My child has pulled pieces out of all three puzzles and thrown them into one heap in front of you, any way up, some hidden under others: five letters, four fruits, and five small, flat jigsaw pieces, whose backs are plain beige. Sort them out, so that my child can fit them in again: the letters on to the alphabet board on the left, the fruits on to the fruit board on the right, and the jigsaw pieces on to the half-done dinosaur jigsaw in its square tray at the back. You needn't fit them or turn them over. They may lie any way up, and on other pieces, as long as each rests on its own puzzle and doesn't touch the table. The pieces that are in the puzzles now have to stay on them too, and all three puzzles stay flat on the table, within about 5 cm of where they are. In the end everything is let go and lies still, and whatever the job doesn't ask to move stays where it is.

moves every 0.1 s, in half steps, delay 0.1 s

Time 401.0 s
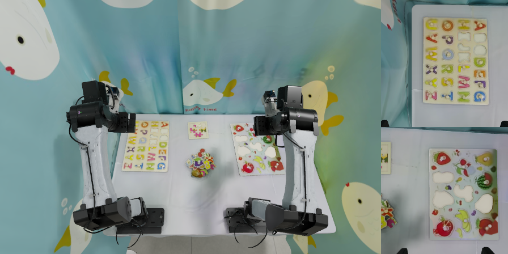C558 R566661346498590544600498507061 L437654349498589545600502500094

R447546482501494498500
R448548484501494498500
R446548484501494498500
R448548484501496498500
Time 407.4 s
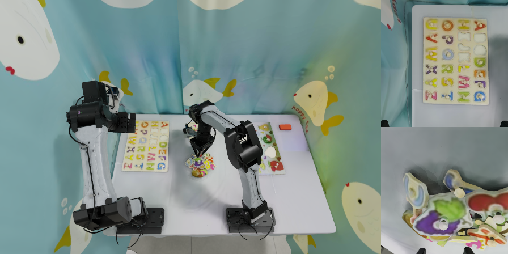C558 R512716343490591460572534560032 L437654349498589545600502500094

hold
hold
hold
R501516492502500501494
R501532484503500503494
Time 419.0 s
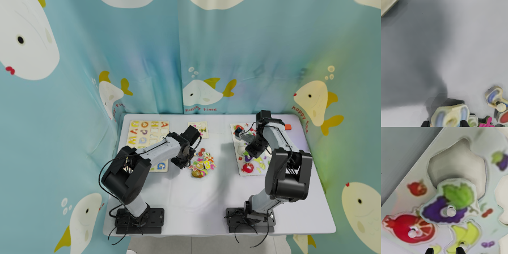C558 R574716343501600499571500571020 L494722339510599511561485578027

L504458520511504493500
L506462519510504495500
L506466519508502494500
L506466519510502495500
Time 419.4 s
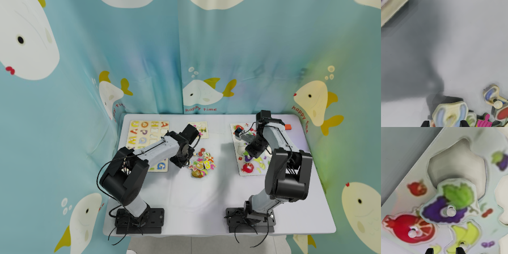C558 R574716343501600499571500571020 L494721340510599511561485577027

L506468519510502495500
L507472517508502494500
L504480512506502496500
L502492507
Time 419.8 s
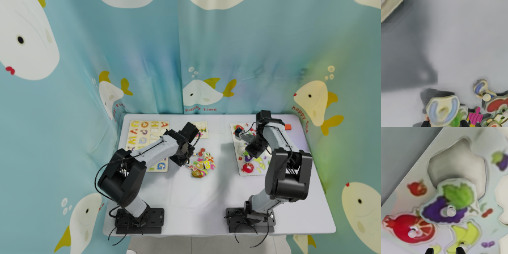C558 R574716343501600499571500571020 L494717342513598514562481576027

hold
hold
hold
L516500510492488504500
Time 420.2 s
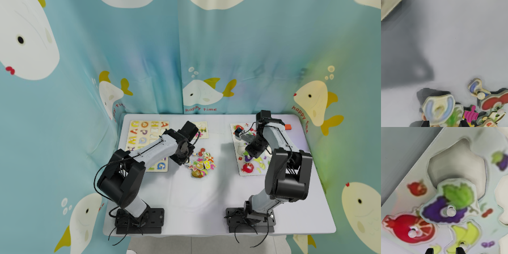C558 R574716343501600499571500571020 L495717342513598514562481576027

L531498521485476507500
L529502521487476506500
L525514513482474511500
L517520500478472514500
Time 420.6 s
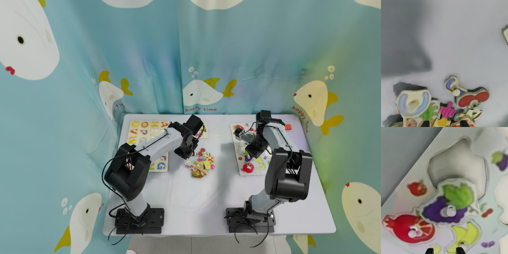C558 R574716343501600499571500571020 L500714347511599511554485583027

L521516507478472514500
L513518500485478512500
L504518493485480514500
L503518492485482514500
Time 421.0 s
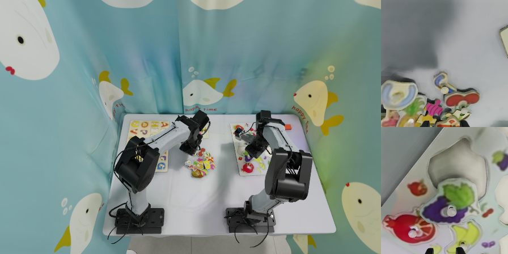C558 R574716343501600499571500571020 L503714349509599507547489588027

L509518499487482514500
L507520498487482513500
L506522496487484514500
L505520498487484514500
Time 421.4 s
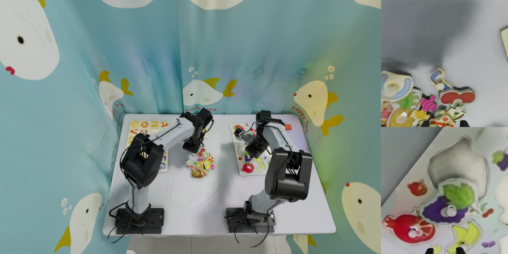C558 R574716343501600499571500571020 L506713351506600504541494591027

L503522497489486513500
L497522490490490511500
L492522487492492512500
L492522487492496510500
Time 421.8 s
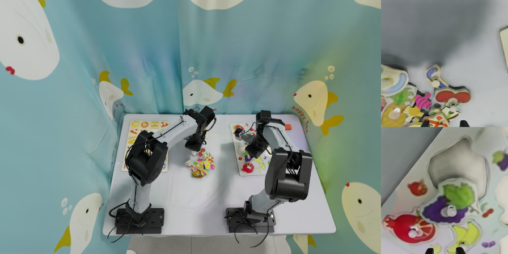C558 R574716343501600499571500571020 L507713352504600502537497593027

L495522490495496509500
L494522492495496509500
L494520492495498509500
L496514494496498507500
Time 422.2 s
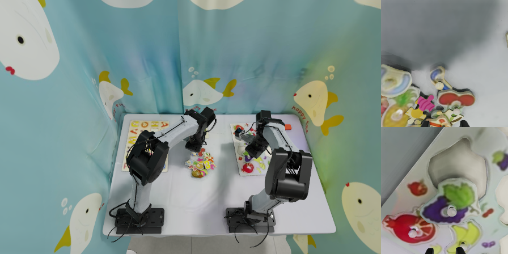C558 R574716343501600499571500571020 L506716351502600500536500593027

L497504497
hold
L499496502
hold
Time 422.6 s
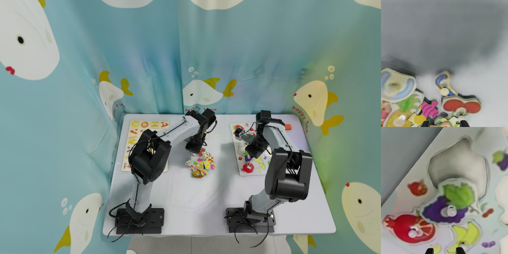C558 R574716343501600499571500571020 L506716351500600499536501593027

hold
hold
L489504482493502502530
L477508462484504505530
L466516444476506509517
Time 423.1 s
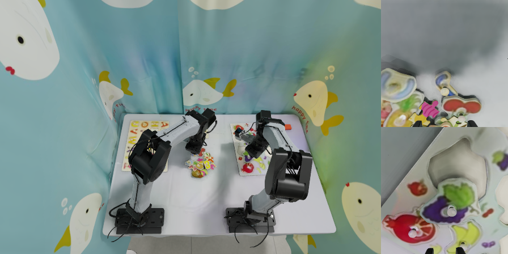C558 R574716343501600499571500571020 L505716350499600498536503593055

L460524431469508510500
L466536433467510510500
L474540447470510509500
L481544457472508507500
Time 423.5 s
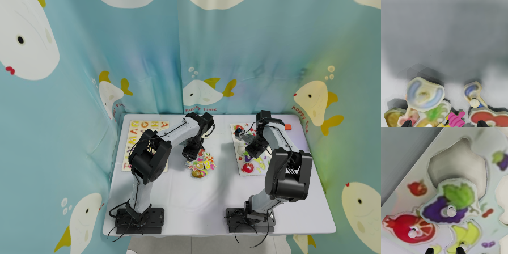C558 R574716343501600499571500571020 L501719343494599487538515591056

L483546463477506505500
L484540467484504503500
L488534473489502501500
L494530481492502499500
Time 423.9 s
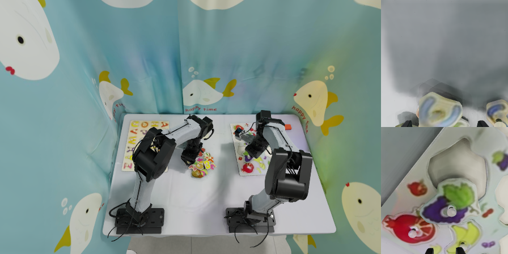C558 R574716343501600499571500571020 L499725340490597480539522589056

L496526486494502498500
L496528486492502497500
L495530484492502497500
L495528484492502497500
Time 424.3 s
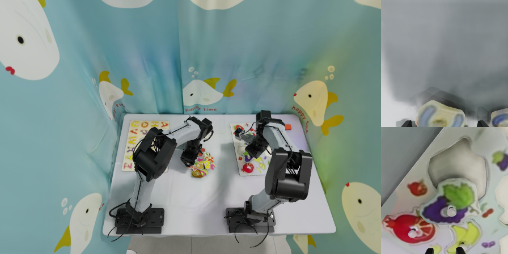C558 R574716343501600499571500571020 L499727339490598480539522589056

L497524484494502498500
L498520487494502498500
L498516487494502498500
L496516486492500499500
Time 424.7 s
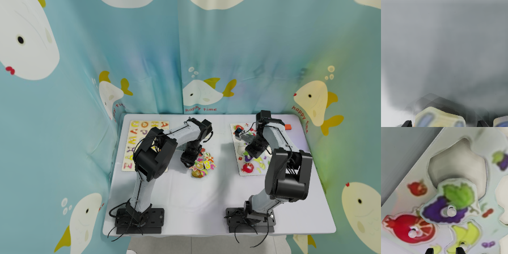C558 R574716343501600499571500571020 L499728339491598481539521589056

L494516485492500499500
L494514485492500499500
L494514485494502500500
L494514485494502500500
L494514485494502500500
L494514485494502500500
L494514485494502500469
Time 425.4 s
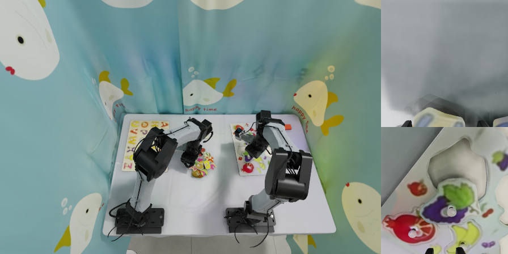C558 R574716343501600499571500571020 L499728339491598480539522589056

L494514485494502500469
L494514485494502500482
L496512488494502500488
L496502492496500501488
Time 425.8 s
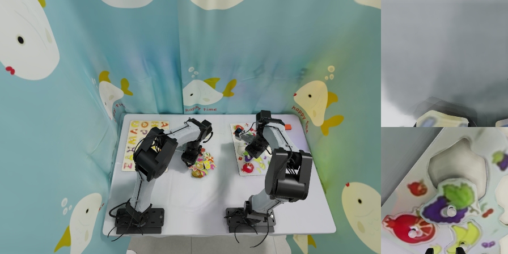C558 R574716343501600499571500571020 L499728339491598480540522589038

L499492496496500501488
L497472497
L496450499
L483430507
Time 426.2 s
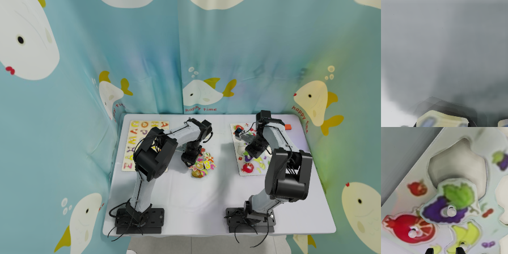C558 R574716343501600499571500571020 L499727338490597478540524588038

L471416516
L472430514
L480442508
L493456502
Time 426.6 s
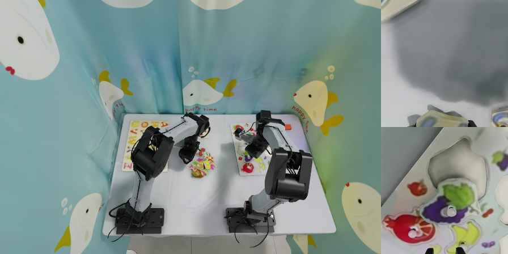C558 R574716343501600499571500571020 L496721340490596475539527588038

L497464501
L500466506
L502466507505500498490
L502470507506500496490
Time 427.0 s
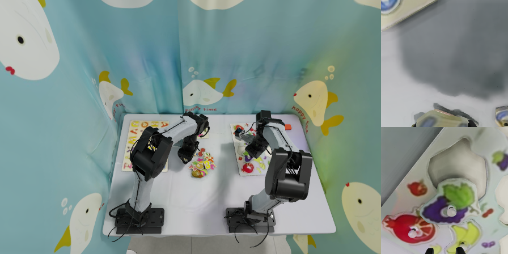C558 R574716343501600499571500571020 L495719340490596475540527588038

L500480506
L497492501
hold
L497504501
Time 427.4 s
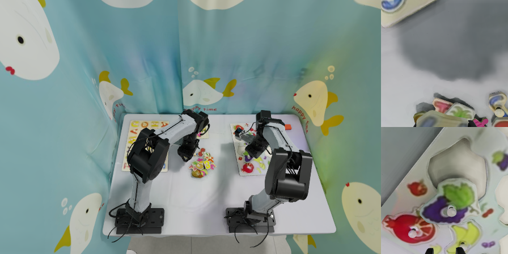C558 R574716343501600499571500571020 L496716340491597477540524588038

L499504502
L499504502
L499504502
L500504500
L502504501
L502504501
L502504501
L502504501
L502504501
L502504501
L502504501
L502504501
L502504501
L500504500
L475504500503506499490
L451504500506510496490
L427502498510514495490
L419490502516518491490
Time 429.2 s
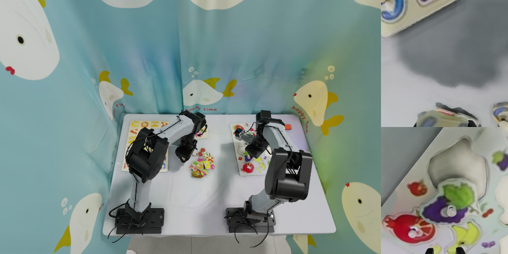C558 R574716343501600499571500571020 L490719339491597476542525587038

L425482508521520488490
L427484509521522488490
L427490509520524490490
L425494508520526492490
